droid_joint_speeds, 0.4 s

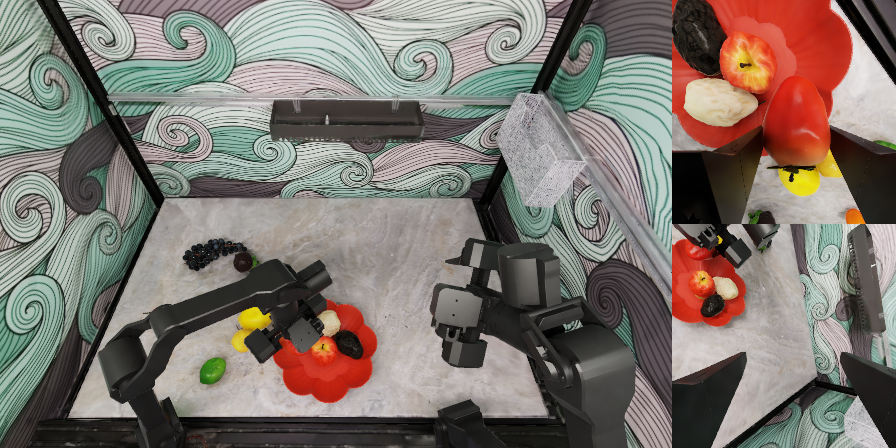R joints 16 51 94 -84 -5 -68, 164 -242 381, 70 29 -65, 71 -19 68, 86. L joints -53 101 83 -71 0 84, 197 47 114, 0 0 -100, -69 73 0, 52. Camera -128 -56 894, 65 0 -76, -1 -100 0

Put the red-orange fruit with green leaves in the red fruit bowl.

[0.00, 0.00, 0.00, 0.00, 0.00, 0.00, 0.01, 0.00, 0.02, -0.15, 0.18, 0.00, 0.00, 0.87]
